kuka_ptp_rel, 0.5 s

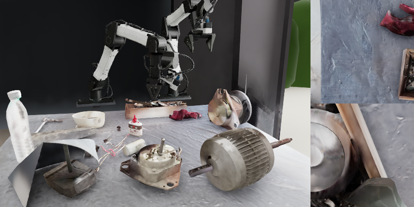R joints 41 122 106 -77 1 -23, 304 29 101, -3 -4 -100, 90 -44 -1, 57. L joints 12 77 97 -85 6 12, 272 272 310, 44 -1 -90, -1 -100 1, 94. Camera 1408 -282 369, -93 26 -26, 27 96 0

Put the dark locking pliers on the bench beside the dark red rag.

R: PTP_REL {A1 -0.19, A2 -10.94, A3 -13.92, A4 1.34, A5 -0.16, A6 6.55}
R: GRIP(53.2)
